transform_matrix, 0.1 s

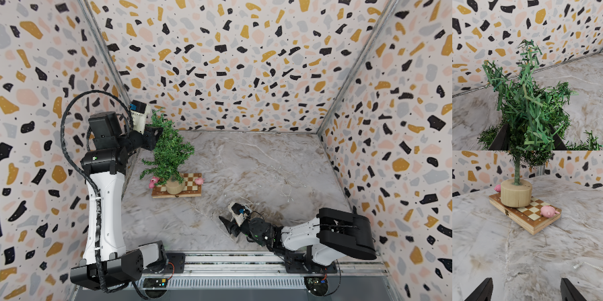R 169 39 104, 62 74 -26, 77 -64 0, 64. L 346 293 410, 86 -37 -35, -39 -92 4, 28. Camera -130 67 873, 64 -3 -77, 0 -100 4
right matrix: 0.164 0.766 0.622 0.169 0.198 -0.643 0.740 0.039 0.966 0.002 -0.257 0.104; gripper: 0.064
left matrix: 0.339 -0.386 0.858 0.346 -0.105 -0.922 -0.373 0.293 0.935 0.036 -0.353 0.410; gripper: 0.028

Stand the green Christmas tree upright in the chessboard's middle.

right matrix: 0.163 0.766 0.622 0.169 0.199 -0.643 0.740 0.039 0.966 0.003 -0.257 0.104
left matrix: 0.308 -0.370 0.876 0.347 -0.116 -0.929 -0.352 0.296 0.944 0.007 -0.329 0.416; gripper: 0.000
